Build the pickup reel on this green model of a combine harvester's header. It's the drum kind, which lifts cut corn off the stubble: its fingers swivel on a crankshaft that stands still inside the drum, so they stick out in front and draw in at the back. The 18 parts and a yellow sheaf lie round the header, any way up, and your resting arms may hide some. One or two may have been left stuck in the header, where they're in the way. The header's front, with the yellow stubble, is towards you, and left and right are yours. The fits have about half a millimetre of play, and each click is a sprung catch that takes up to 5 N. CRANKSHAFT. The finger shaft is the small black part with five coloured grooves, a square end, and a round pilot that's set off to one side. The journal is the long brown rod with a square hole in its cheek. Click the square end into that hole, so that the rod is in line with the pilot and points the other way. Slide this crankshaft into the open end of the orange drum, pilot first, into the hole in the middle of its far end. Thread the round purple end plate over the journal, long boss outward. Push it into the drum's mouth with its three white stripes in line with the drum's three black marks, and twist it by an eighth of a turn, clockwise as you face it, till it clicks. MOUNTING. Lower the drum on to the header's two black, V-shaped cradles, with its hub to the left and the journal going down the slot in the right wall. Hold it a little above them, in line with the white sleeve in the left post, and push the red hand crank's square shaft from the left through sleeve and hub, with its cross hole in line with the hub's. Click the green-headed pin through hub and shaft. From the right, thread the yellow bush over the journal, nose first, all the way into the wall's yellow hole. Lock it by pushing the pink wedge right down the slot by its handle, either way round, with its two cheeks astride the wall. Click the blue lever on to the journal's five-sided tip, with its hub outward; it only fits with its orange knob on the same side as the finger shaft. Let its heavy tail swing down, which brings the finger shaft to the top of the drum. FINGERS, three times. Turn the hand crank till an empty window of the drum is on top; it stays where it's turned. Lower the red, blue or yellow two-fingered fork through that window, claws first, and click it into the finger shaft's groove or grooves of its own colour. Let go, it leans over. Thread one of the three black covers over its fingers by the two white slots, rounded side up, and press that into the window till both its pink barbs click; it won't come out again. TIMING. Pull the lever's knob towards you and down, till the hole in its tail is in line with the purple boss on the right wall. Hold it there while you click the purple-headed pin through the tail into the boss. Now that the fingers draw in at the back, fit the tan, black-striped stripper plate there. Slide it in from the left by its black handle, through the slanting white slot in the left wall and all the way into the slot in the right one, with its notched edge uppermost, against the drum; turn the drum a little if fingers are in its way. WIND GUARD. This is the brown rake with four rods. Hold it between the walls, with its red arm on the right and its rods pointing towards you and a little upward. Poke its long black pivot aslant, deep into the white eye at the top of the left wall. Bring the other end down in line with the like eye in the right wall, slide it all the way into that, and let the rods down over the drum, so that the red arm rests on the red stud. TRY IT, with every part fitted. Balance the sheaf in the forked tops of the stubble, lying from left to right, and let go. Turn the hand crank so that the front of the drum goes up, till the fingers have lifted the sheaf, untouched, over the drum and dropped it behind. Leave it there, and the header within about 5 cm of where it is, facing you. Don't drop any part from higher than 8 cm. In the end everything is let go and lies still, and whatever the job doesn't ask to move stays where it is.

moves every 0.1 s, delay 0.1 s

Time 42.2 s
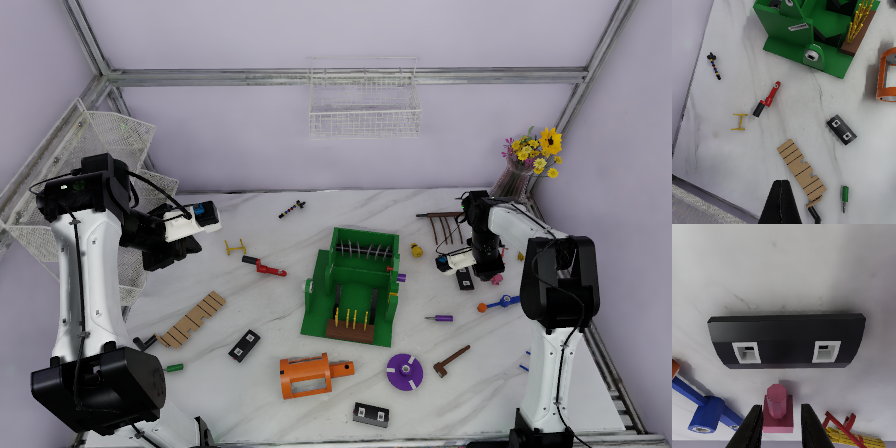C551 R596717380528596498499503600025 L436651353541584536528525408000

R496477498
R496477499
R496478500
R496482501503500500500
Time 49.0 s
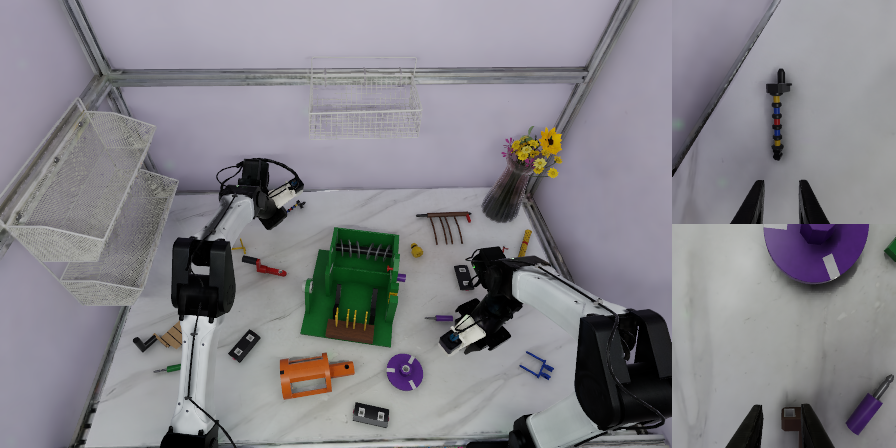C551 R569711331476596485448500585025 L460710428520581555559535428025

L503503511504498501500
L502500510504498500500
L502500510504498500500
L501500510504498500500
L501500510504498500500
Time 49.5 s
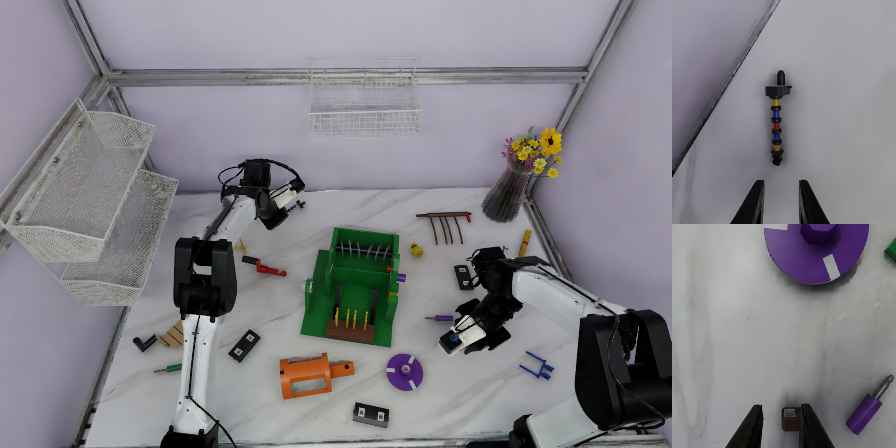C551 R569711331476596485448500585025 L461711429520580556560536428025

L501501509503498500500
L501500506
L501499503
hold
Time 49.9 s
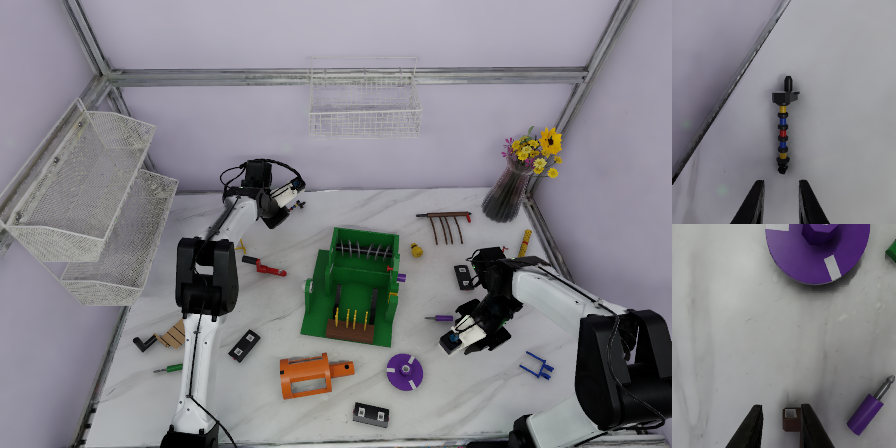C551 R569711330476596485448501585025 L461711431519579558561537430025

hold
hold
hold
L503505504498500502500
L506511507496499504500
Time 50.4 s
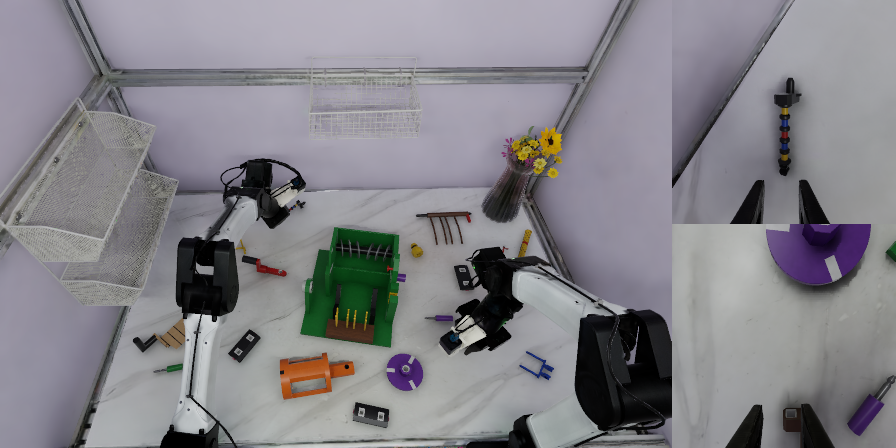C551 R569711330476596484448501585025 L461711432518579559561538430025

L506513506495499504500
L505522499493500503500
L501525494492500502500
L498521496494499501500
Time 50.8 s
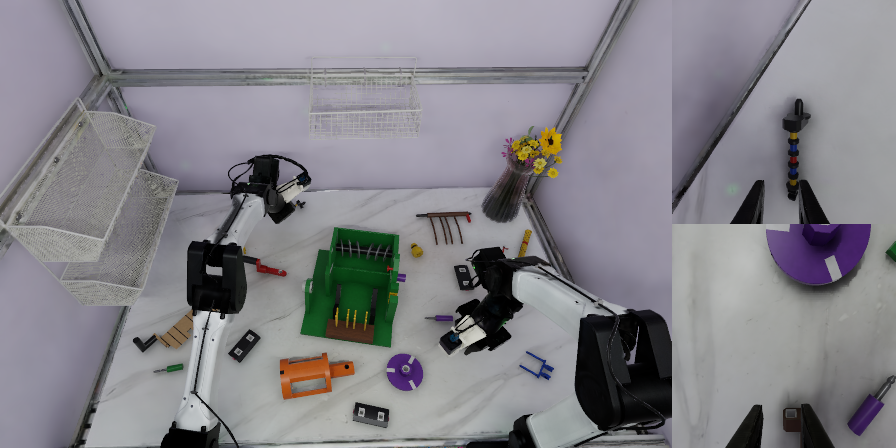C551 R569711330476596484448501585025 L464712436517579560560540431025

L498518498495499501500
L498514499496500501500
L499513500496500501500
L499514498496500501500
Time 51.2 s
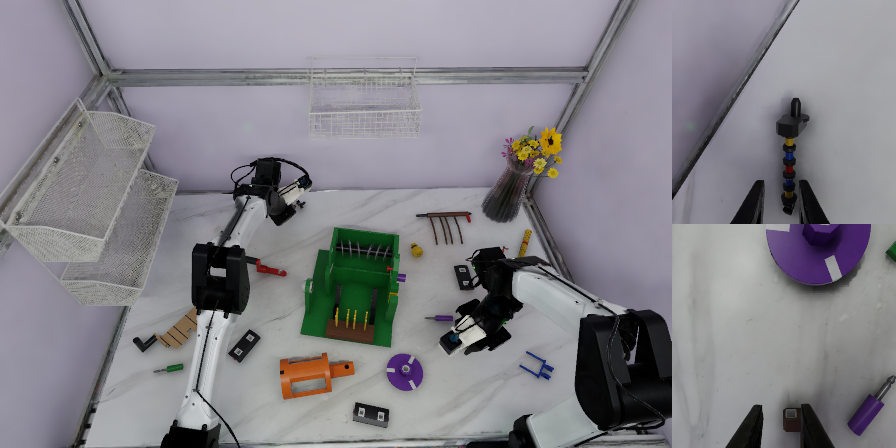C551 R569711330476596484448501585025 L464716438516579559560539430025

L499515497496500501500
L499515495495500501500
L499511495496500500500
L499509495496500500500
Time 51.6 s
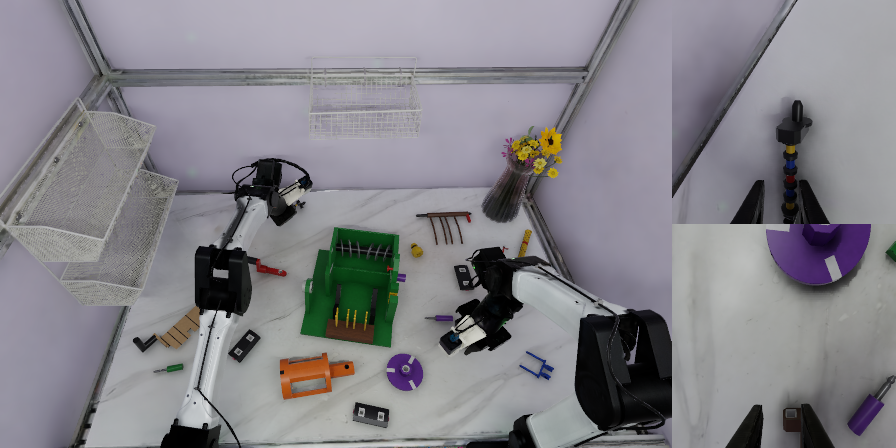C551 R569711330476596484448501585025 L464718439516580558560539430025

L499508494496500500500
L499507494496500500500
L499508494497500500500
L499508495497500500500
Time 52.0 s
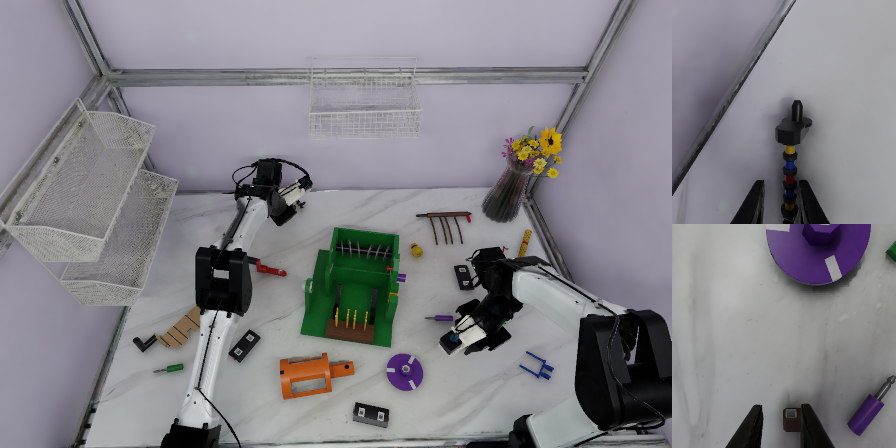C551 R569711330476596484448501585025 L464718438516580558560538430025

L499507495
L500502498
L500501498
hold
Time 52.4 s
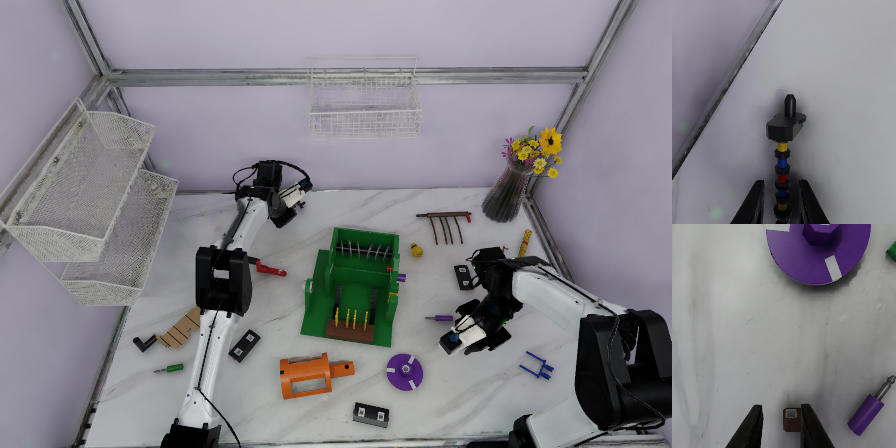C551 R569711330476596484448501585025 L464720437515581556560537429025

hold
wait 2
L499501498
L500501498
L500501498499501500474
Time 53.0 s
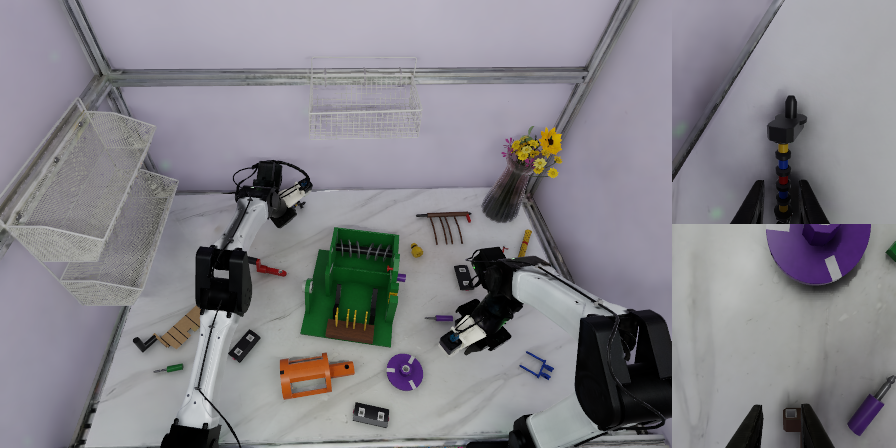C551 R569711330476596484448501585025 L464720438516581557560537430025

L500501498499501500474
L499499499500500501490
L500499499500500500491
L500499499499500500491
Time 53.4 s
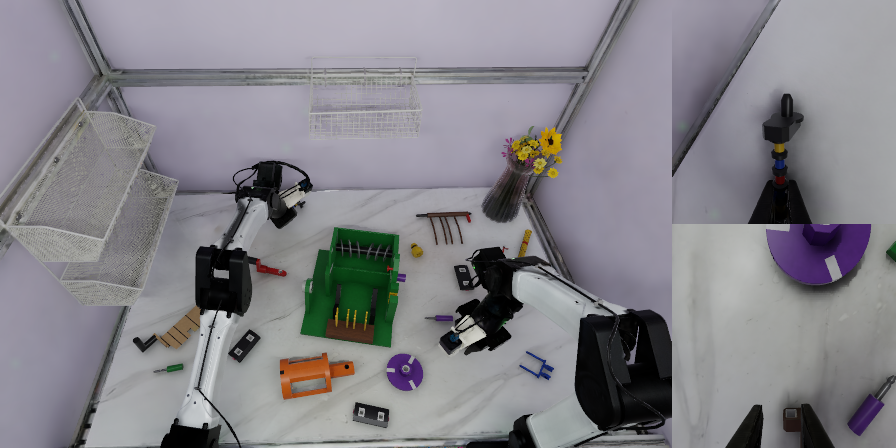C551 R569711330476596484448501585025 L464720437516581556560537429009

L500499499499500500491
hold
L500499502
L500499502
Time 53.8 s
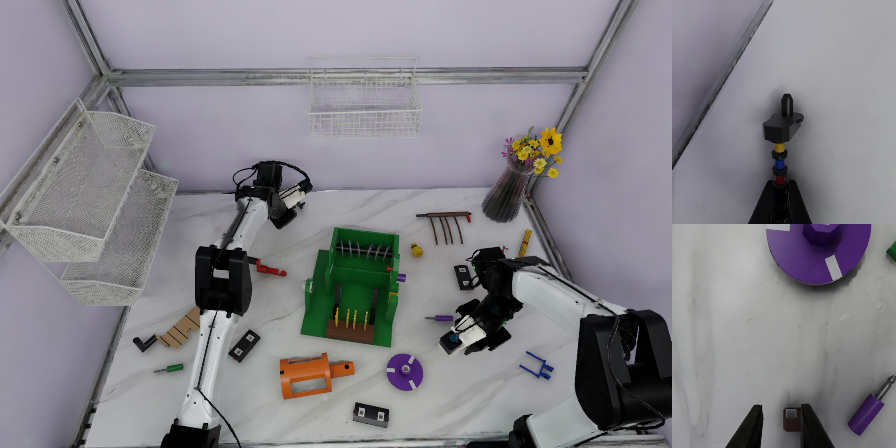C551 R569711330476596484448501585025 L464720436516582554560536429009

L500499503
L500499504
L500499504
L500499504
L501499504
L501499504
